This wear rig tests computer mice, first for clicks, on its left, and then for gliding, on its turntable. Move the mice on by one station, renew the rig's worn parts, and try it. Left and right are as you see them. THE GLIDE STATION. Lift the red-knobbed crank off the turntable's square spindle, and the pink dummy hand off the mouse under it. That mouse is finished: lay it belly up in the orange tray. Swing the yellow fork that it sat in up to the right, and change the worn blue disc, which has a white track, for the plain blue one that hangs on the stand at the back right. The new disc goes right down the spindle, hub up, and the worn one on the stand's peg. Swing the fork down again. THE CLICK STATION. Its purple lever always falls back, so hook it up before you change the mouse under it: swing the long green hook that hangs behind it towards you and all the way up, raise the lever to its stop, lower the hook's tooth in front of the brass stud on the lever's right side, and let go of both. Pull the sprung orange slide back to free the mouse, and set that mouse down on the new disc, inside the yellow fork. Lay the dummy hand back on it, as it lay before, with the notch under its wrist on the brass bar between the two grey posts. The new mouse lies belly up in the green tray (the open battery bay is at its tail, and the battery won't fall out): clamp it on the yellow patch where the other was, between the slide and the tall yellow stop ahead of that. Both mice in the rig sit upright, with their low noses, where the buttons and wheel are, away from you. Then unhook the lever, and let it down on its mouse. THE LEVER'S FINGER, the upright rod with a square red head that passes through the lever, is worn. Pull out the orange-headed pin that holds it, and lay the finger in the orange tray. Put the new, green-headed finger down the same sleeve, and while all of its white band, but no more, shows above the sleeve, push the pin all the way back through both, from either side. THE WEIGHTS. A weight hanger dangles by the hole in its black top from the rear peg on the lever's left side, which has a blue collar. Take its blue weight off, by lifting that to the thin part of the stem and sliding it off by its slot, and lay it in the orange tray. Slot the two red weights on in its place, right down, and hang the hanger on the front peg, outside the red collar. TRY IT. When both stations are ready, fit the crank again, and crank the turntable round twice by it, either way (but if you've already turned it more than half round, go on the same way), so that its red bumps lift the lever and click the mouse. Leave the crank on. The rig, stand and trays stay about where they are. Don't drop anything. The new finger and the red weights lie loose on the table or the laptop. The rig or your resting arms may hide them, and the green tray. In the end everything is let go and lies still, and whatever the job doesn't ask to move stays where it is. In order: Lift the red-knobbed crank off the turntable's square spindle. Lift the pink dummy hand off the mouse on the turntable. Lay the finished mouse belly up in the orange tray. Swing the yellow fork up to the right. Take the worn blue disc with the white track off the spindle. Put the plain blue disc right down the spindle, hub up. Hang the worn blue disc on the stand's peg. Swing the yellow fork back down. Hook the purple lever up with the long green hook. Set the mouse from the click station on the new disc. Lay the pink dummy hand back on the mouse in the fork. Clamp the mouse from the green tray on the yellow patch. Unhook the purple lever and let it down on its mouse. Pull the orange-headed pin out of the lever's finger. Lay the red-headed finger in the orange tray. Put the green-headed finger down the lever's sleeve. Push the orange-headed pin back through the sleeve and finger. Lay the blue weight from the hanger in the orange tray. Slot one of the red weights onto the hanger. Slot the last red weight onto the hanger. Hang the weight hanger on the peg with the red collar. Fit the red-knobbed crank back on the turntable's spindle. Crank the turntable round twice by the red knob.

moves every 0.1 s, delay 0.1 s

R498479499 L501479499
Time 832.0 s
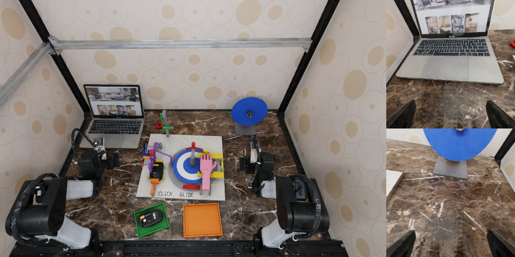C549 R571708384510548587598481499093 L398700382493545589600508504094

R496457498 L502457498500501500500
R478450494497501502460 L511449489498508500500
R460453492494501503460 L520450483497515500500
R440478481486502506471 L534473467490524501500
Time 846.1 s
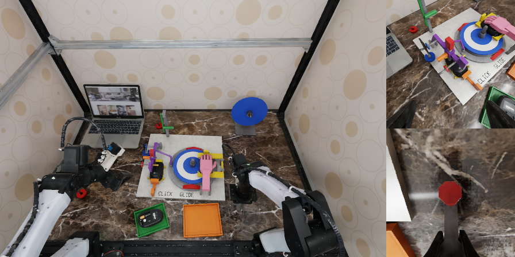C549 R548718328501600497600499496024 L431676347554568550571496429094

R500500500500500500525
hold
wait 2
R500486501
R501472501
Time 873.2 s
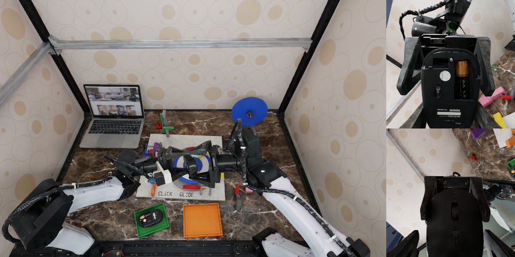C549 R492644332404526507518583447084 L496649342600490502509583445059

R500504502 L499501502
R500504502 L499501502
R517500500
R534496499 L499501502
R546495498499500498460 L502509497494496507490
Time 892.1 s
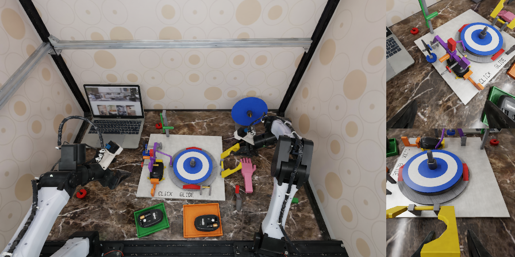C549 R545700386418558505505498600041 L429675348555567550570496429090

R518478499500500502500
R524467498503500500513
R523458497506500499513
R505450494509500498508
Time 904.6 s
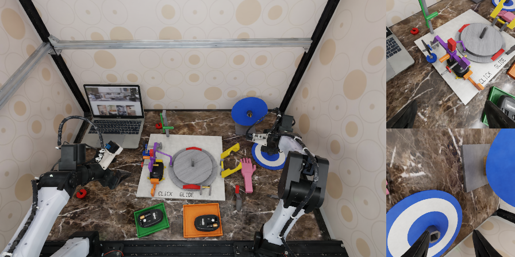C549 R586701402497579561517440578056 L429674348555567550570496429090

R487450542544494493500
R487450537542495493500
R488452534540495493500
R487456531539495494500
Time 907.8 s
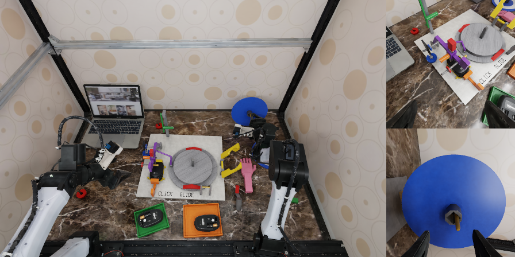C549 R575688430492513599498401513056 L429674348555567550570496429090

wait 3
R500501505
R499501510
R498502514
R498503515
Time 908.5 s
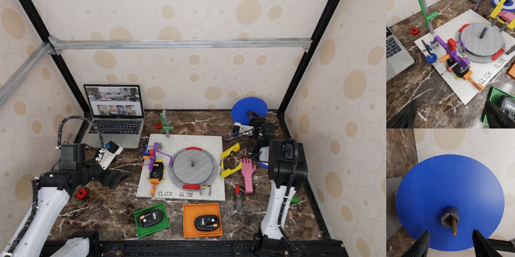C549 R575687433493511599497401511056 L429674348555567550570496429090

R498506513
R499507511
R499508509497501501500
R499509508497501501500
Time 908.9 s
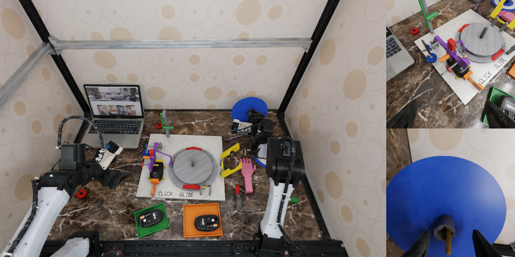C549 R574686437493510599497400509056 L429674348555567550570496429090

R499509508497501501500
R499509508497501501500
R500508507497501501500
R500507504497500501500
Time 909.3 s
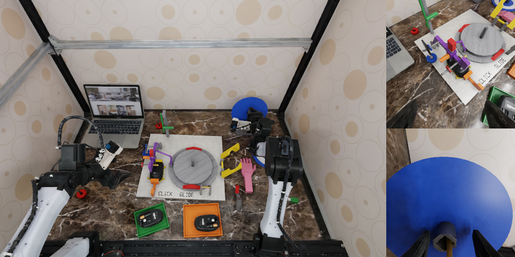C549 R573687440493510599497400509056 L429674348555567550570496429090

R500507501497500501500
R500507500497500501500
R500507500497500501500
R500507500497500501500
R500507500497500501500
R500506500497500501500
R500506500
R501506500
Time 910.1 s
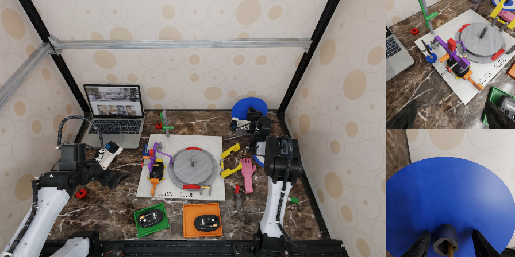C549 R573687441493510599497401510056 L429674348555567550570496429090

R500505500
R500505500
R500505500
R500505500
R500505500
R500504500
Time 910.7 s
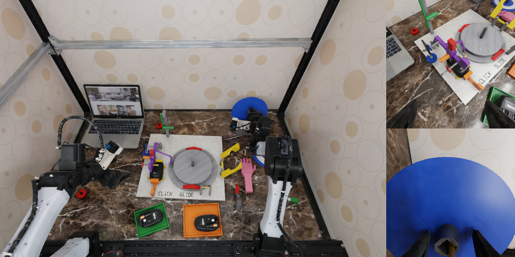C549 R573688441493511599497401511056 L429674348555567550570496429090

R501503500
hold
hold
hold
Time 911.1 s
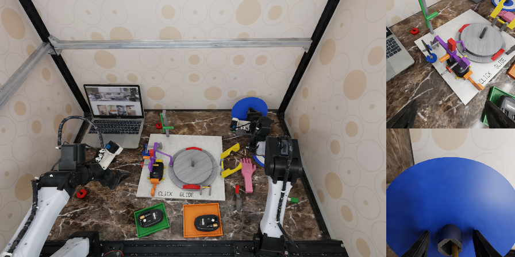C549 R573688441493513599498401513056 L429674348555567550570496429090

hold
R500500500500500500460
R500500500500500500460
R500500500500500500462
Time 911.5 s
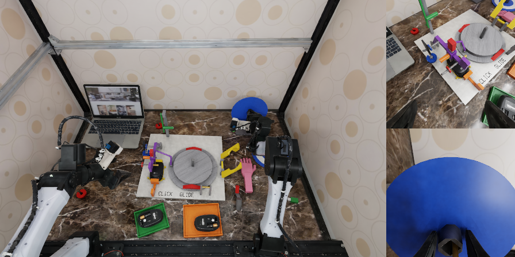C549 R573689440493513599498401513032 L429674348555567550570496429090

R500499500501500500474
R500499500501500500474
R500499500501500500474
R500492494
R499485489503500500490
R499484482503500500490
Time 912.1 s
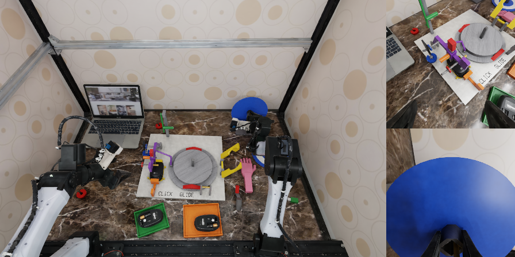C549 R573689440493513599498401513027 L429674348555567550570496429090

R498483476503500499490
R498483472503500499490
R498483470503500499490
R498483466503499499490
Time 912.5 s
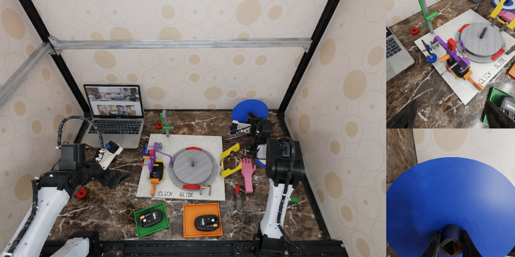C549 R573688435494513599498401513027 L429674348555567550570496429090

R498482463503499499490
R496478459501500500490
R492474458500500501490
R485444466498502503490
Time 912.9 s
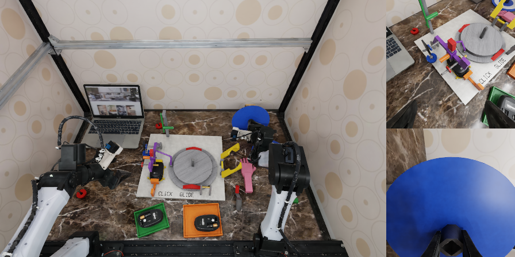C549 R572689423494518598499402518027 L429674348555567550570496429090

R480419475496504505490
R471407479492507507490
R469410480486509509490
R466439474477513512490
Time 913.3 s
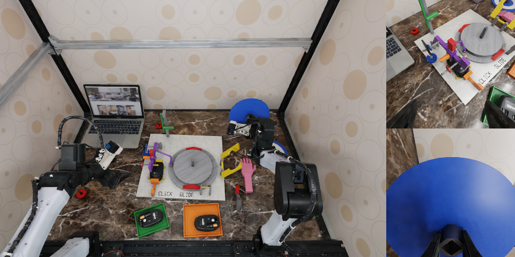C549 R563666416495521598504402522027 L429674348555567550570496429090

R464469467469516514490
R464504460464517514490
R466523456463518513490
R468535455463519513490
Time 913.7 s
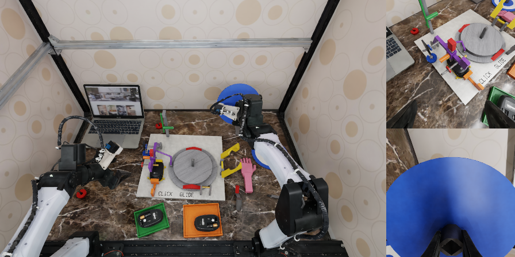C549 R547651410498542591520411542027 L429674348555567550570496429090

R468541457464520513490
R462546455463520514490
R457545452463521515490
R452544449462522517490
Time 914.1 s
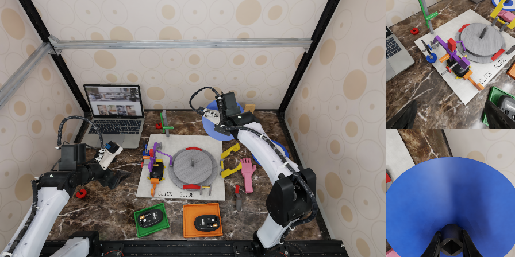C549 R531664399502572569537435566027 L429674348555567550570496429090

R449543447462523517490
R450541446462523518490
R450539446462522517490
R459534452467518515490
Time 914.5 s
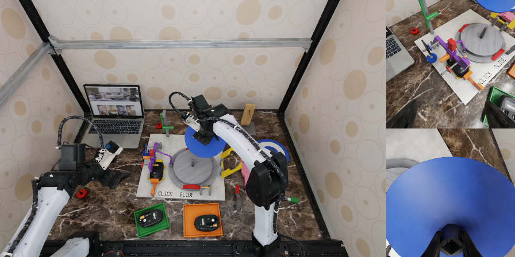C549 R513679386500592540558468575027 L429674348555567550570496429090

R467530458472515513490
R481527469481511509490
R489524479488507507490
R495526486493504504490
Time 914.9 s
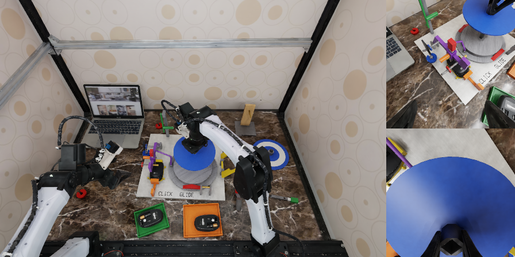C549 R502689376494598517571492570027 L429674348555567550570496429090

R497529490495501503490
R497517494498500503490
R497507496499499503490
R497499497
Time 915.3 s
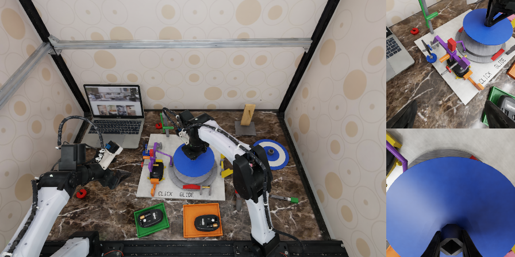C549 R502698374493599513573496568027 L429674348555567550570496429090

R498498495
R500498493
R500498493
R500498492
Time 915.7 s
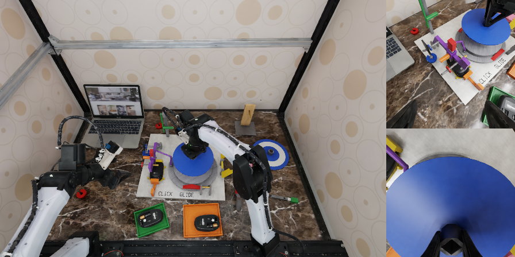C549 R501698374492599514574496568027 L429674348555567550570496429090

R501498492
R501498492
R501499492
R501499492
R501499492
R501499492
R501498492
R501498493
R501498493
R501497493
R502497493
R502497494
R501498493
R501497493
R501498493
R502497494
R502497494
R502498493
R501497493
R502497494
R501497494
R501497494
R501497494
R502496491
R503495488497498500490
R503494488497498500490
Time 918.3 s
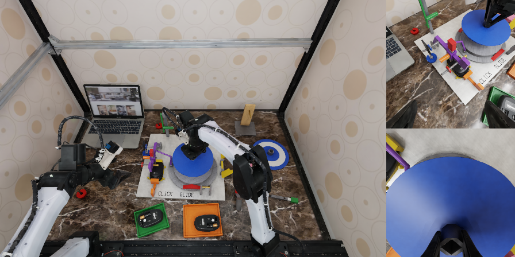C549 R501699374492599513573497568027 L429674348555567550570496429090

R503493489
R502493490
R501494493499499501490
R501495496
R501496496
R501496495
R501496495
R501496495
R501496495
R501496495
R501496495
R501496497
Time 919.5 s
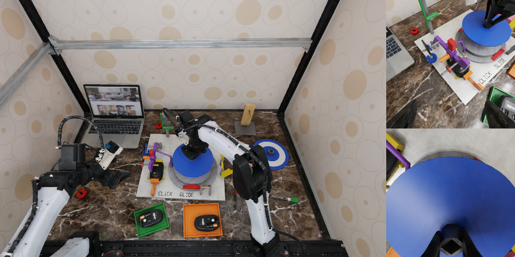C549 R501699373491599512573499568027 L429674348555567550570496429090

R501496499
R501496501
R501496502
R501496502
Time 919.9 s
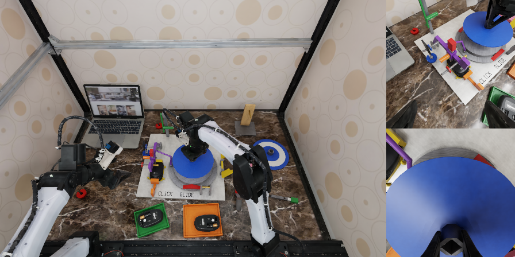C549 R501699372491599510573500568027 L429674348555567550570496429090

R501495502
R501496502
R501496502
R501496502
R501496502
R501496502
R501496502
R501496502
R501496502
R501497502
R501498502
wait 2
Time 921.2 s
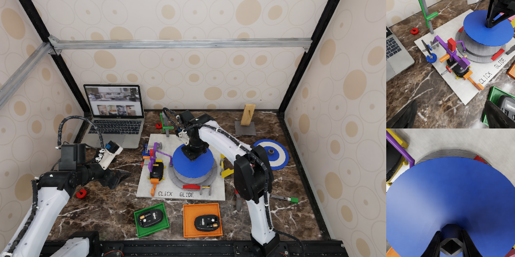C549 R501698372491599511573500568027 L429674348555567550570496429090

R501501502
R500503502
R499506501500500498490
R499509501
R499512501499500498490
R498517501
R498522501
R498527501
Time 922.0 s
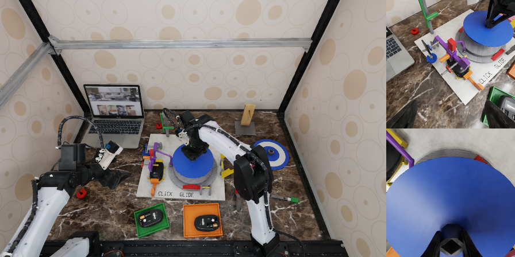C549 R501699372491599511573500568027 L429674348555567550570496429090

R498530502
R499530501
R499528501498500498490
R499526500498500497490
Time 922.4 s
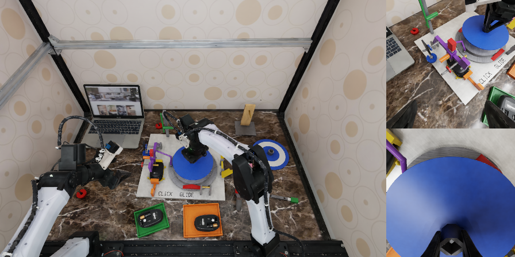C549 R501704372490599511573499568027 L429674348555567550570496429090

R499522500498500497490
R499524500498500497490
R499525500498500497490
R499527500498500497490
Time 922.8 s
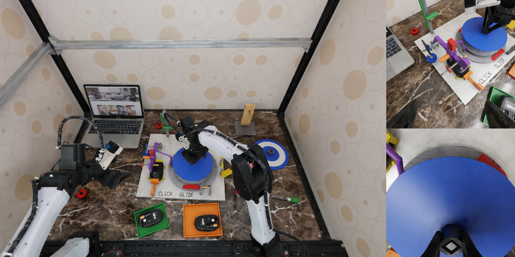C549 R501705372490599512573499568027 L429674348555567550570496429090

R499528500497500497490
R499526500497500497490
R499523500497500497490
R500519500498500497490
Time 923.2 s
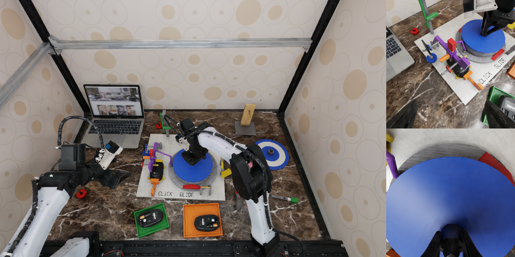C549 R501708372490599511573499568027 L429674348555567550570496429090

R500518500498500497490
R500518499498500497490
R500517499498500497490
R500517499498500497490
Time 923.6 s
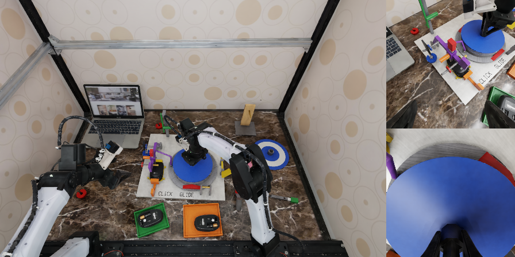C549 R501709372490599512573499568027 L429674348555567550570496429090

R500516499498500497490
R500516499498500497490
R500517499498500497490
R500516499498500497490
R500516499498500497490
R500516499498500497490
R500516499498500497490
R500516499498500497490
R500515499498500498490
R500511499
R500505500
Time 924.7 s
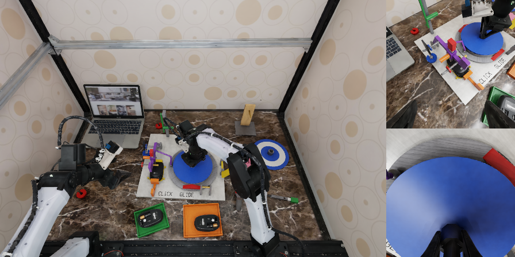C549 R501712372492599510573499569027 L429674348555567550570496429090

R500502500
R500502500
R500502500
R500502500
R500502500
R500502500
R500502500
R500502500
R500502500499500500529
R500502500499500500529
R500502500500500500525
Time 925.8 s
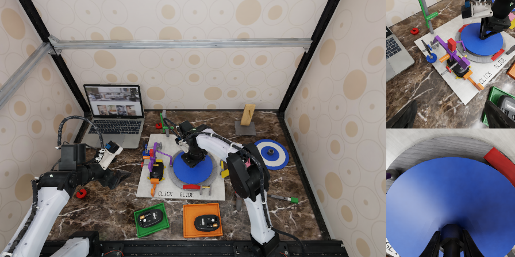C549 R501713372492599510573499569041 L429674348555567550570496429090

hold
hold
R501498498
R501484498
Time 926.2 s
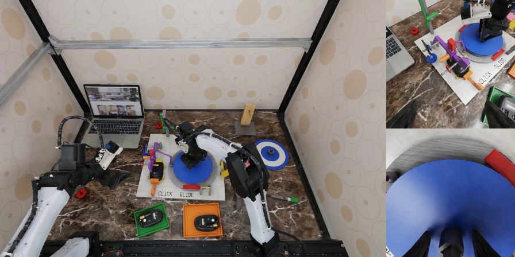C549 R500713373492599511573499569054 L429674348555567550570496429090

R502470498
R503457499
R504447500
R524447502501502500506
